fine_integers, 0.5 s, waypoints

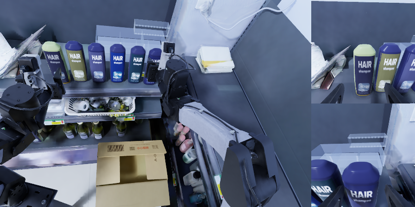R 517 11 241, 91 37 -18, 37 -93 -2, 66. L 327 332 236, 94 33 -5, 33 -94 2, 66. Camera -1 2 698, 58 -4 -82, 21 -96 20
51690,1070,24128,-22009,-4107,-18207,6589,32701,33218,23649,-20983,-3739,-20031,6566

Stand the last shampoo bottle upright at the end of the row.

45923,-996,25287,-22290,-4228,-17979,6496,32706,33217,23624,-20999,-3732,-20005,6488
